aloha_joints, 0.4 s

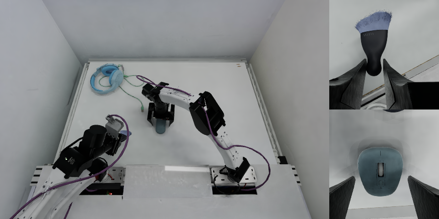R joints 46 137 111 -65 0 52, 270 33 21, -2 -2 -100, -8 -100 2, 87. L joints -32 17 24 -52 -2 0, 133 232 111, 62 -34 -71, -50 -87 -2, 25. Camera -110 13 856, 49 0 -87, 0 -100 0
[-0.562, 0.296, 0.421, -0.909, -0.044, 0.000, 0.27, 0.801, 2.395, 1.934, -1.129, -0.001, 0.908, 0.95]

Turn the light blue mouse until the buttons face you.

[-0.565, 0.296, 0.421, -0.909, -0.044, -0.002, 0.00, 0.801, 2.395, 1.934, -1.129, -0.001, 0.908, 0.52]
